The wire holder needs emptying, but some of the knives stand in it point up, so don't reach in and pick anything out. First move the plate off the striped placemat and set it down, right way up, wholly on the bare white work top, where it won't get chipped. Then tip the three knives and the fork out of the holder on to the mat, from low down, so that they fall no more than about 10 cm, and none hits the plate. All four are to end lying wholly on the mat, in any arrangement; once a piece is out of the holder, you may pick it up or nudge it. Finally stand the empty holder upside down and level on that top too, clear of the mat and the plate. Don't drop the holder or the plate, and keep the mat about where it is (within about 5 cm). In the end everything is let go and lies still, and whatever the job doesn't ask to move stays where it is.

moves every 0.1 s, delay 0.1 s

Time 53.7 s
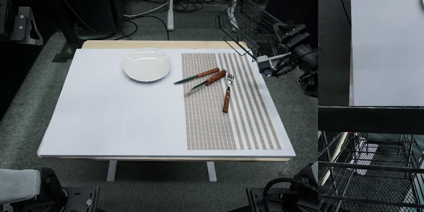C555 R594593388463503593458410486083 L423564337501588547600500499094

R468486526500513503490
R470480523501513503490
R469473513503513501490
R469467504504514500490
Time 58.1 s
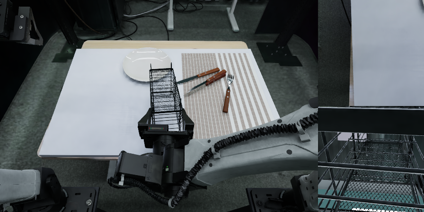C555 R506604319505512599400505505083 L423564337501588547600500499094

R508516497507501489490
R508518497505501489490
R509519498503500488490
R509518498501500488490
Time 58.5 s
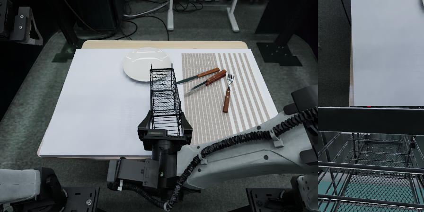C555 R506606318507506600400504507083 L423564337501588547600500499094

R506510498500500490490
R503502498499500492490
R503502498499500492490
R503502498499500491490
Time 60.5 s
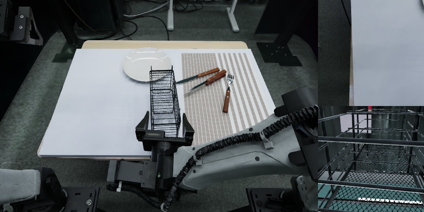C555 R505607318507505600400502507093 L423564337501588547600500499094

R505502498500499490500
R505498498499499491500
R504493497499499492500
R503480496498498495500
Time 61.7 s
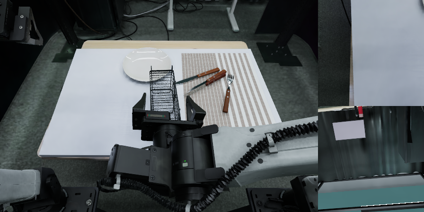C555 R505582314499513599400491500093 L423564337501588547600500499094

R510496494495497488500
R508498495497498489500
R508496496497498491500
R507496497498498492500
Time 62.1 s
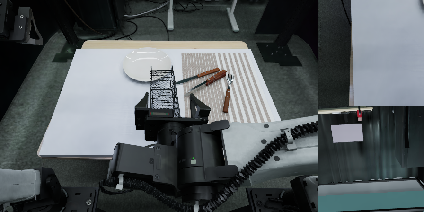C555 R506581314498516599400495499093 L423564337501588547600500499094

R507497497498498493500
R507497497498499493500
R507496497498499494500
R507496497498499494500
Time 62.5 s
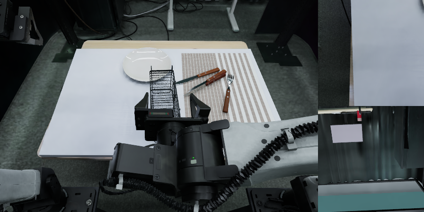C555 R506581314498516599400496499093 L423564337501588547600500499094

R506496497498499494500
R506496497499499494500
R506496497499499494500
R506497497499499494500
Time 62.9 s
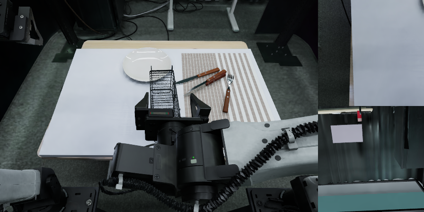C555 R506581314498517599400496499093 L423564337501588547600500499094

R506497497499499494500
R504497500497499495500
R501496503495500496500
R495492512490502499500
R490489519485503502500
R492490528480505501500
R496496531476505499500
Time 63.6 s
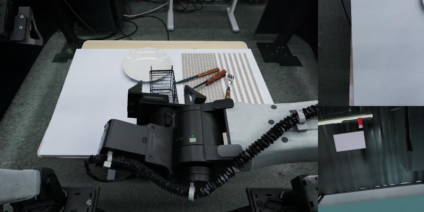C555 R502575318498524597401485502093 L423564337501588547600500499094

R505501533474505499491
R513506533472506499491
R514512519478503496494
R517518518478504496500
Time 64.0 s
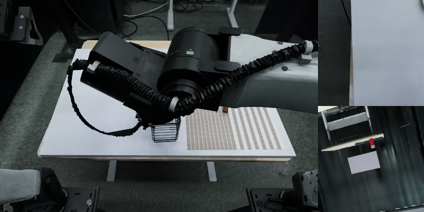C555 R502569332503542591404475514085 L423564337501588547600500499094

R522522519477504496500
R520519519479505498500
R527519523480507499500
R528522520480506500500
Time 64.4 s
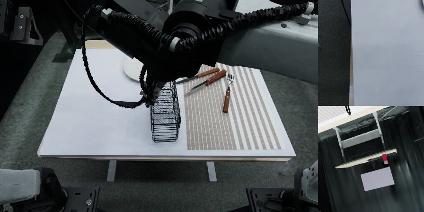C555 R507570342507555583407474525085 L423564337501588547600500499094

R528524520479506500500
R529526520479507501500
R530526520480507502500
R531528518479507502500
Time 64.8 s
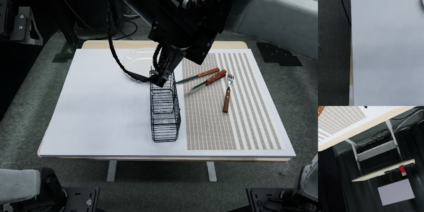C555 R515573352511566574412472537085 L423564337501588547600500499094

R521524508482504501500
R521525507483504502500
R524528507482505502500
R528530511481506504500
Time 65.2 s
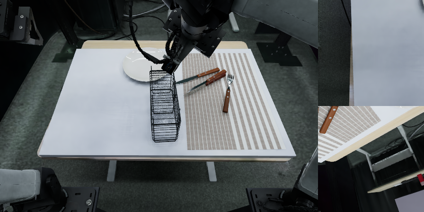C555 R523577360513574566417471548085 L423564337501588547600500499094

R525528508483505502500
R524529506482505503500
R523529505482505505500
R525533507480506506500
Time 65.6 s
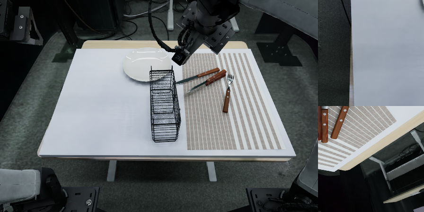C555 R532582367514580558424472558085 L423564337501588547600500499094

R529537508479508507500
R528539507478509508500
R522537501478507509500
R518539498477507510500
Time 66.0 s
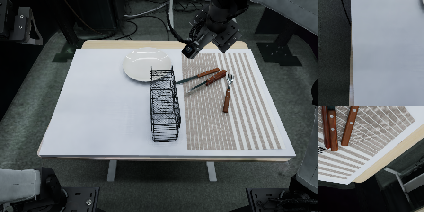C555 R542591376514587547433474569085 L423564337501588547600500499094

R517542496476508512500
R513539493478507511500
R511542491476508512500
R508544490475508513500
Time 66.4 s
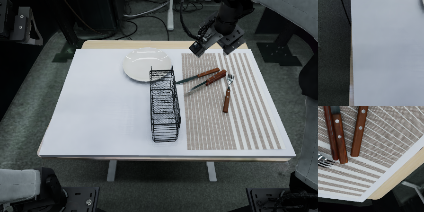C555 R550601381509594534442477578085 L423564337501588547600500499094

R504537488477506511500
R503542484477506510500
R501542482478505510500
R499535481480505509500
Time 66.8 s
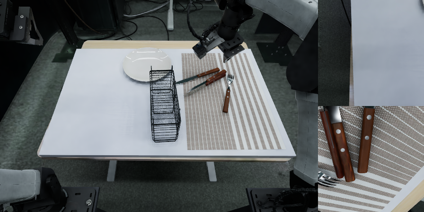C555 R553611384503598522450482585085 L423564337501588547600500499094

R497534481482503507500
R496530482485502506500
R495528482487502505500
R496528483488501504500
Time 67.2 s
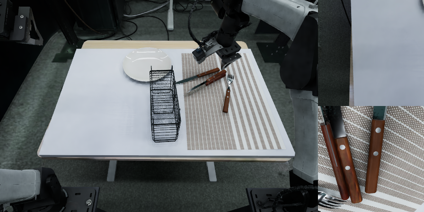C555 R554619384499599514453487587085 L423564337501588547600500499094

R497530483487501503500
R497528483487501503500
R497516483490501503500
R495503484492500503500
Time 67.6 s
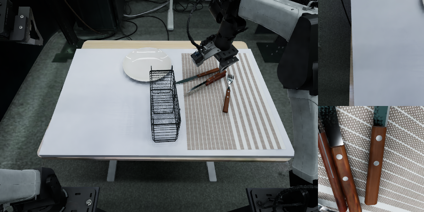C555 R553623384499599513453488587085 L423564337501588547600500499094

R496501484492500503500
R496501484492500503500
R497501484492500503500
R497501484492500503500
R497501484492500503500
R496501483492500503500
R496501483492500503500
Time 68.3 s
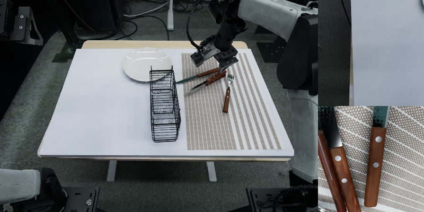C555 R553624384498599513453488587085 L423564337501588547600500499094

R497501484492500502500
R498501484493500502500
R499501484493500502500
R499501484492500502500
R499501484493500502500
R498501484493500502500
R494508479491500502506
R491515475488500502506
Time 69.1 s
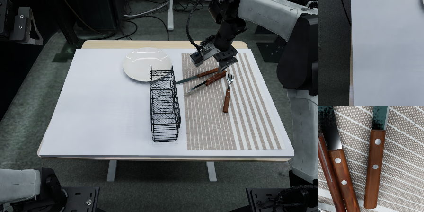C555 R553624384497599512453488587086 L423564337501588547600500499094

R489523470486500502500
R486528467485500502500
R486529467485500501500
R488528473487500501500
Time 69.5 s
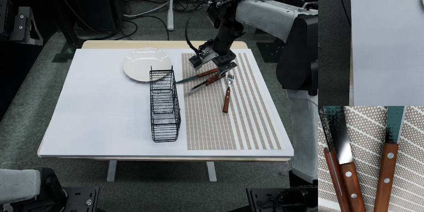C555 R551627380497600507453492588090 L423564337501588547600500499094

R491527478488500501500
R494529479488500501500
R495527479488500501500
R496524479489500501500
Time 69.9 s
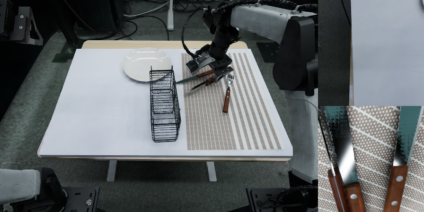C555 R549632379497600504453495588090 L423564337501588547600500499094

R496522481490500501500
R496523481490500501500
R496523481490500501500
R496525481490500501500
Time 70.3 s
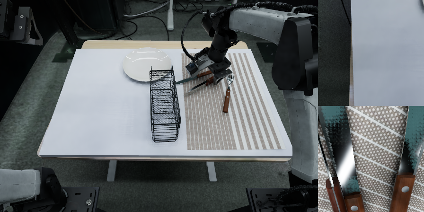C555 R549634379497600504453495588090 L423564337501588547600500499094

R496522481490500500500
R496519481490500500495
R496516481490500501495
R496516481490500501492
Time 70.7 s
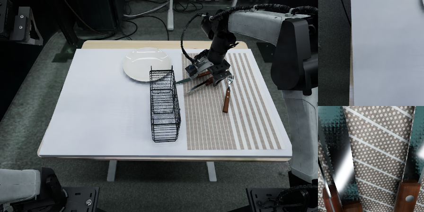C555 R549636378497600503453496588087 L423564337501588547600500499094

R496516481490500501492
R496516481490500501492
R496516481490500500492
R496515482491500501492
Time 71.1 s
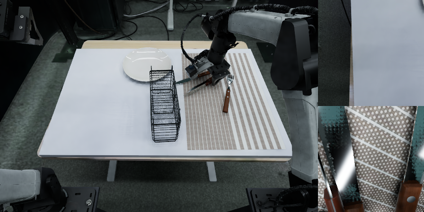C555 R549636378497600502453496588076 L423564337501588547600500499094

R496515484491500501492
R496514485492500501492
R495514486493500501492
R495514487493500501492
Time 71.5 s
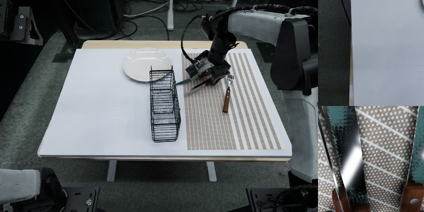C555 R550636377498600500454498589065 L423564337501588547600500499094

R494514488494500501492
R494514489494500502492
R494513490494500502492
R494513491495499502492
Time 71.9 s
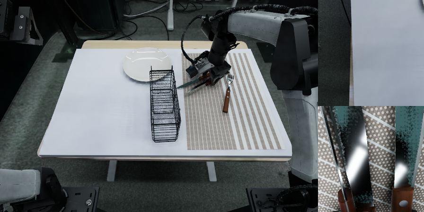C555 R550637376498600499454500589054 L423564337501588547600500499094

R494513492495499502492
R493513493496499502492
R494513493496499502492
R494513493496499501492
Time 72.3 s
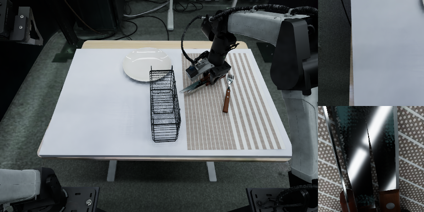C555 R550637375498600498454501589044 L423564337501588547600500499094

R494513493496499501492
R494513493496499501492
R494513493496499501506
R494513493496499501500
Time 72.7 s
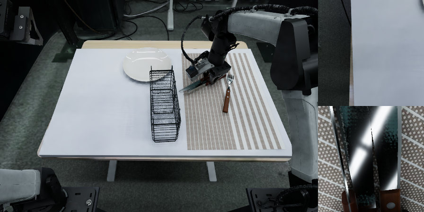C555 R550637375498600498454501589042 L423564337501588547600500499094

R494513493496499501500
R494513493496499501500
R495513493496499501500
R495513493496499501500
R495513493496499501500
R495513494496499501500
R495513493496499501500
R495513493496499501500
R495513493496499501500
R495513493496499501500
R495513493496499501500
R495513493496499501500
R495513493496499501500
R497502497498499501500
R499492500501498501500
R503485503502498500500
R507478505503497500500
R515480511502496499500
R523482516502495498500
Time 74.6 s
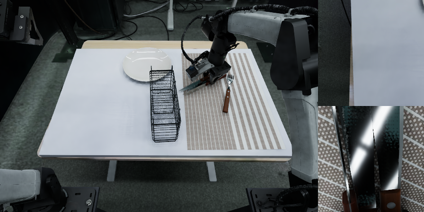C555 R550636376497600498453500588042 L423564337501588547600500499094

R530484521501494498500
R537486520500495498500
R533485515500495498500
R528490511500495497500
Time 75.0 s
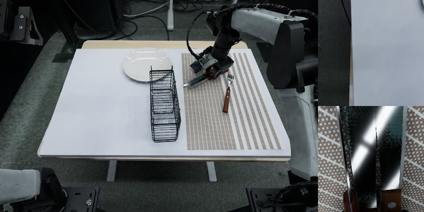C555 R554636383496600501450497587041 L423564337501588547600500499094

R522493508500495497500
R519495507500495497500
R518498507500496497500
R519501507501498497500
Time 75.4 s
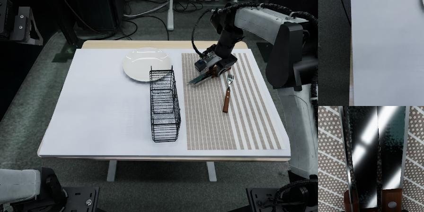C555 R557636385496600500447498585041 L423564337501588547600500499094

R519504508502498497500
R519506509502499497500
R519507508502499496500
R520509507501499496500
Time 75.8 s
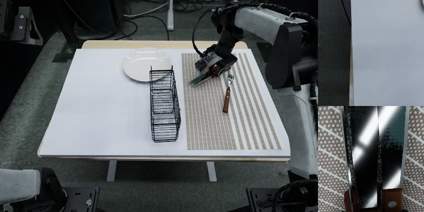C555 R557636385495600499446498584041 L423564337501588547600500499094

R520512508501499496500
R520512508501499496500
R520512508501499496500
R520512508501499496500
R520512508501499496500
R520512508501499496500
R520512508501499496500
R520512508501499496500
R520512508501499496500
R520512508501499496500
R520512508501499496500
R520512508501499496500
R520512508501500496500
R520512508501500496500
R500500500500500500500
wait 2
R504501502
R503501502500501500516
R503501502500501500516
R504501501500500499511
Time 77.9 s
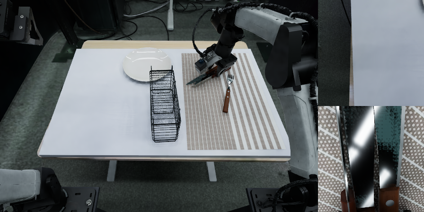C555 R556636386494600501446496584051 L423564337501588547600500499094

R507502497
R507502497
R507502496
R507498496
R507495496
R507485495
R507475494499501498500
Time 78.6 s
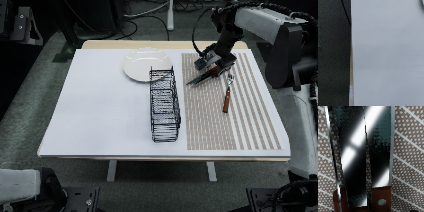C555 R556636387493600502446495584057 L423564337501588547600500499094

R508459492502501498500
R509443490505501498500
R509428487509501498500
R509431489509501498500
